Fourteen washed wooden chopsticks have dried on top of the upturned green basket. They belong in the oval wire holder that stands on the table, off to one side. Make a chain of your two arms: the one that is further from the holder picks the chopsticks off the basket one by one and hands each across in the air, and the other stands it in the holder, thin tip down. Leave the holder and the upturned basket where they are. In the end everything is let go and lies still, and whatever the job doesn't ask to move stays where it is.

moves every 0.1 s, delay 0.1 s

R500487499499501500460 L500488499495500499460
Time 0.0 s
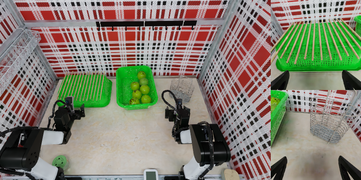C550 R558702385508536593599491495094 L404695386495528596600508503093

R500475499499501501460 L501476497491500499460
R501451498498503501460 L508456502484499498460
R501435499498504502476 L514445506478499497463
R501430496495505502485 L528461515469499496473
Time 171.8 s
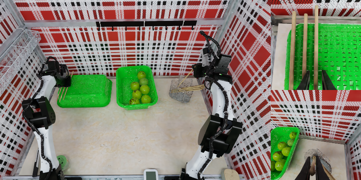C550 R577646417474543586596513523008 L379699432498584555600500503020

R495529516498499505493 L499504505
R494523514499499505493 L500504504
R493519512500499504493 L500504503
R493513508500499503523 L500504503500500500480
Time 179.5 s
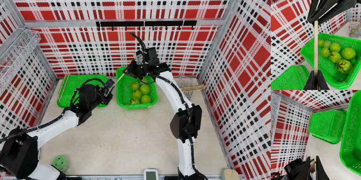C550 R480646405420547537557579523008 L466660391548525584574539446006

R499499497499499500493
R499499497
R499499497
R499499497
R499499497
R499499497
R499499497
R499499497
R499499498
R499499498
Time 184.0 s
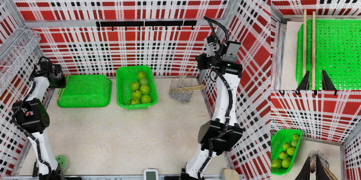C550 R576626411475544586597508523008 L376691423498583556600501502020

R501489495504500498493 L498501500
R501490495504500498493 L499502500
R501494497 L499503500
L500504499
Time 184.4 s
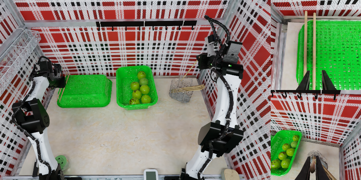C550 R576624409476541588597505524008 L376691424498582557600501502020

R501502502 L500503499
R501504502
R500504502
R500504502
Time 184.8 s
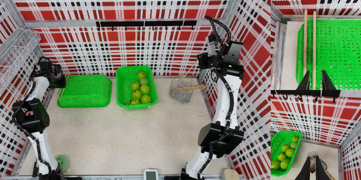C550 R576623409476540588597504524008 L376692424498583556600501502020

R500504502
R500504502
R500503501
R501503501
R501503501
R500513505498500501493 L500505503
R500522509498500502493 L500511506
R500536514497500504493 L499515509
R499541518498500505493 L498516512
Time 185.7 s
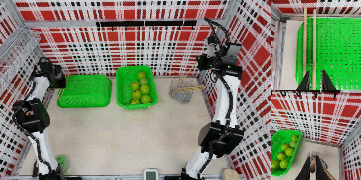C550 R576628410476542587597506524008 L375694424498584555600500503020

R498541521499499506493 L498512513
R498539523500499506493 L498508514
R498536523500499506493 L499504512503500501500
R497534521499499506493 L499504511503500501500
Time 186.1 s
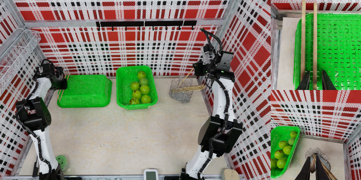C550 R577643415474546585597512523008 L375699426499584554600500503020

R496528518500499505493 L500504508
R495523516500499504493 L500504506
R494520514500499504493 L500504504
R494518513500499504493 L501504503
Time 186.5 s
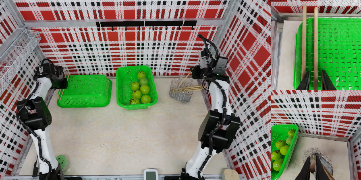C550 R578654420472546584596517523008 L375699428498583555600500502020

R493513509500499503523 L501504503501500500480
R494507506500499502523 L501504503501500500480
R494504504500499502518 L501504502500500500494
R494502504 L501504501
